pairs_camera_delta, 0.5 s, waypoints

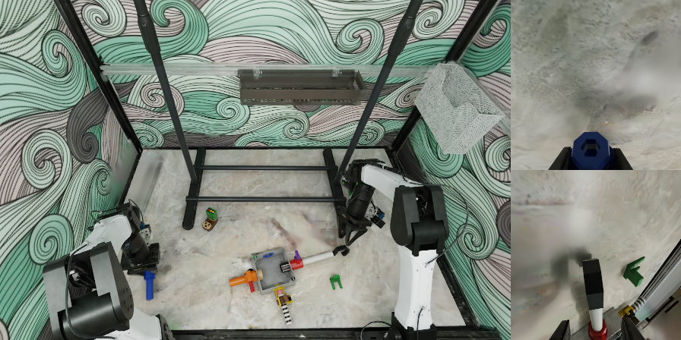R 294 222 827, -25 94 25, 21 30 -93, 36. L -324 309 772, 3 75 66, 97 -17 16, 30. Camera 844, 1 -63 -78

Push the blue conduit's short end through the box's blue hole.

R: position x=+0 y=+0 z=+0 grip=+1 | L: position x=+36 y=+21 z=-25 rotation rx=-3.3 ry=+22.1 rz=+30.0 grip=-30
